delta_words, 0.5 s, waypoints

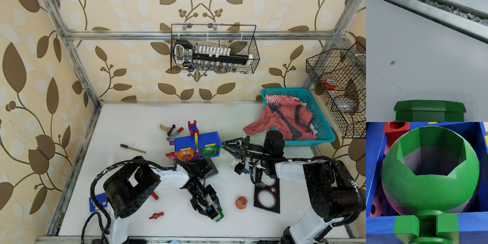R 161 732 472, -94 10 33, -5 -99 16, 16. L 112 865 250, 59 66 -47, -79 33 -52, 44. Camera 893, -1 78 63, 100 2 0

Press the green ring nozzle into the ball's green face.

R tipaway 0 close 3 L left 1 up 51 away 10 tipnear 3 ccw 11 tipleft 7 close 44
